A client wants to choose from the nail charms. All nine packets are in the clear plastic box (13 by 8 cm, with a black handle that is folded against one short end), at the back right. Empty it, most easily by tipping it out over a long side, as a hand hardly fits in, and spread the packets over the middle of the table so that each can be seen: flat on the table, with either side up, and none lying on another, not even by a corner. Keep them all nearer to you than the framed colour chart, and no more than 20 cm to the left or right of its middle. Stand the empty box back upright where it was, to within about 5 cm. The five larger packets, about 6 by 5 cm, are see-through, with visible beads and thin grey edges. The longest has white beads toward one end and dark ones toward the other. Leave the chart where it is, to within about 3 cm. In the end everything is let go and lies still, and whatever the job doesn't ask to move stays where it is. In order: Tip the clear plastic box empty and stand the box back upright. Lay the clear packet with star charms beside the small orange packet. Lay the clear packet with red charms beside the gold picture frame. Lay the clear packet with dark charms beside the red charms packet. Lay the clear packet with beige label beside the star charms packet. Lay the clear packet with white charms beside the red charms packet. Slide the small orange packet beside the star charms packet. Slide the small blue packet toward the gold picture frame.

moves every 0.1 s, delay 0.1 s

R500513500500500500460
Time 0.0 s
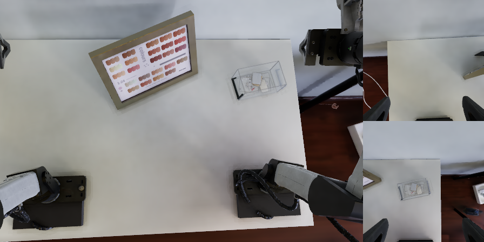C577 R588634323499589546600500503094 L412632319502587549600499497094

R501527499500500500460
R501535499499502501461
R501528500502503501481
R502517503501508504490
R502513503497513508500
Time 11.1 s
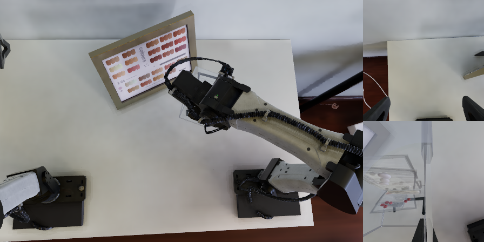C577 R533684298512597523594496466003 L412632319502587549600499497094

R470498517532488495498
R469498517532488497498
R468499516532488498498
R466500516532488498498
R468499517533488499498
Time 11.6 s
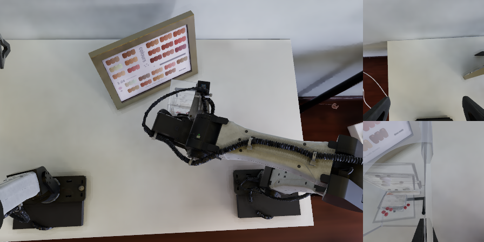C577 R523685294508587549599497488003 L412632319502587549600499497094

R470498518533488500498
R475496518534489502498
R476493518535489503498
R477491516537490504498
R478488515538491505498
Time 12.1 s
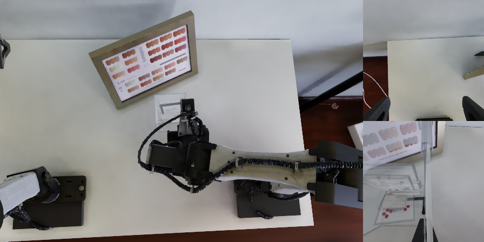C577 R517689293497571570600497507003 L412632319502587549600499497094

R479484513539494507498
R480482511539496509498
R482483509540499509498
R486484506540502510498
R489485505535505511498
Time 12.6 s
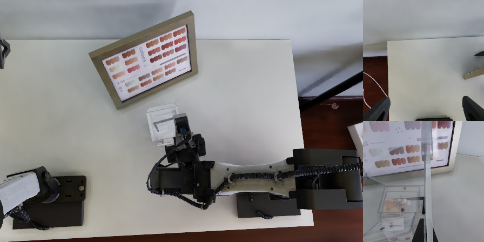C577 R513691292484548586598495521003 L412632319502587549600499497094

R492485505529507511498
R495484505525508512498
R498487504522508511498
R501490502520508509498
R502492501519508508498
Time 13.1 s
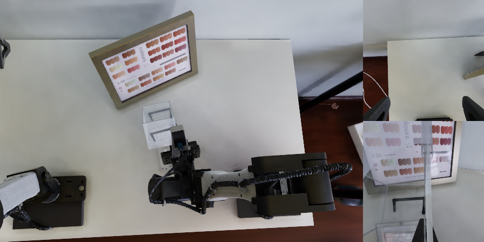C577 R510693292481525595598495520003 L412632319502587549600499497094

R503492501517508507498
R504490502515507506498
R506489503513507506498
R506488503511506505498
R506489502510506504498
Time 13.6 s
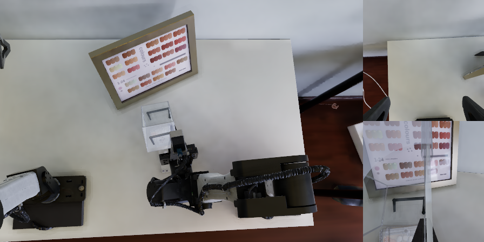C577 R509694292482517597598497519003 L412632319502587549600499497094

R507490502510506503498
R507491502510506503498
R506491502509506503498
R505491502507505504498
R503491501505504504498
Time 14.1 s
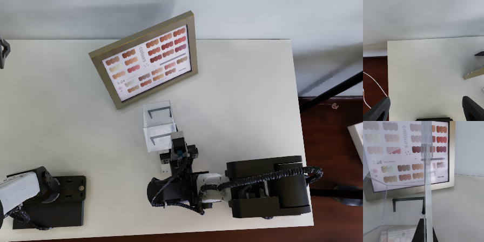C577 R509693292484512598599496516003 L412632319502587549600499497094

R502493501504503503498
R501496500502501502498
hold
hold
hold
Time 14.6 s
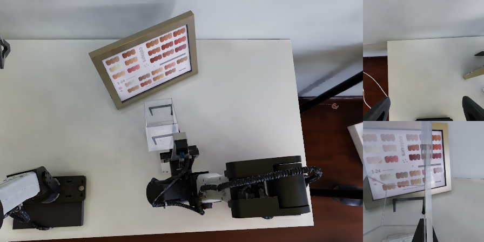C577 R510691292487507599599500513003 L412632319502587549600499497094

R501503500
R501503500
R500502500
hold
hold
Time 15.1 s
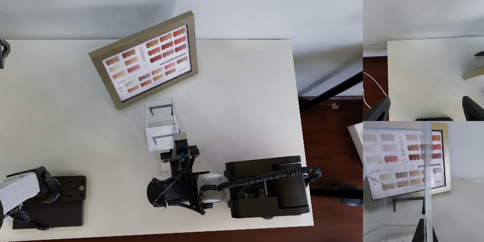C577 R510691292487507599599499513003 L412632319502587549600499497094

hold
R500497504491498499498
R501493507483496499498
R503488510476497498498
R504484511473499500498
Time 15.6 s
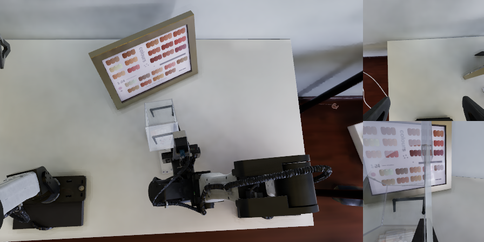C577 R511690293484514598599497516003 L412632319502587549600499497094

R508489510471502498498
R515496507470503495498
R521500505469505495498
R525499503469508496498
R528497501470511498498
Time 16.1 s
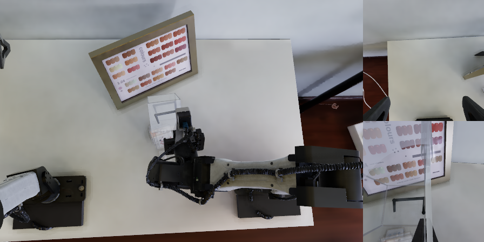C577 R513687297489544589599500513003 L412632319502587549600499497094

R529495499471513500498
R532494498473516502498
R533493498474518503498
R532490500475519504498
R531488503476519505498
